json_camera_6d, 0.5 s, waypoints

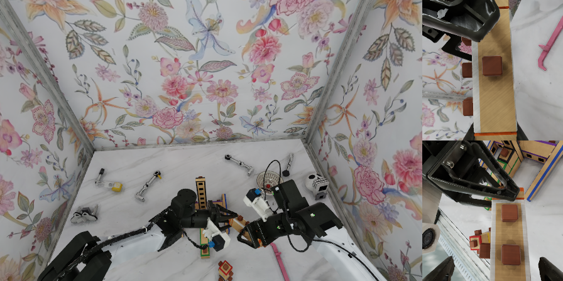R 116 280 668, -60 46 65, 71 -6 70, 83. L 71 259 726, 96 10 25, -19 92 35, 31. Camera 866, -2 -70 -72
{"right": {"position": [0.116, 0.280, 0.668], "rotation": [-0.356, -0.888, 0.289, 0.713, -0.059, 0.699], "gripper": 0.083}, "left": {"position": [0.071, 0.259, 0.726], "rotation": [0.196, 0.382, -0.903, -0.189, 0.918, 0.348], "gripper": 0.031}}

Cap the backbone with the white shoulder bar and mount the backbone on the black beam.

{"right": {"position": [0.108, 0.278, 0.683], "rotation": [-0.348, -0.902, 0.258, 0.726, -0.085, 0.682], "gripper": 0.083}, "left": {"position": [0.071, 0.259, 0.725], "rotation": [0.196, 0.383, -0.903, -0.189, 0.918, 0.348], "gripper": 0.000}}
